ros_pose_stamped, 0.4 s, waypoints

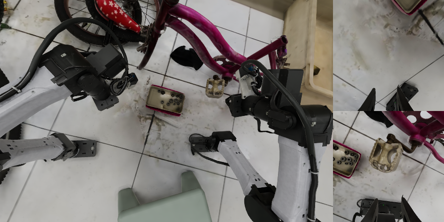R 149 -304 246, 44 1 -90, 15 -99 7, 31. L 169 125 181, 4 -7 -100, -89 -47 0, 29. Camera 3 0 721, 22 -14 -97, -3 -99 13
right_pose: {position: {x: 0.1489, y: -0.3037, z: 0.2463}, orientation: {x: 0.971, y: 0.081, z: 0.226, w: 0.015}}
right_gripper: {position: 0.0313}
left_pose: {position: {x: 0.1694, y: 0.1248, z: 0.1810}, orientation: {x: 0.855, y: -0.517, z: 0.034, w: 0.020}}
left_gripper: {position: 0.0294}

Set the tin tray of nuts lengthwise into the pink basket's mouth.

finished: true
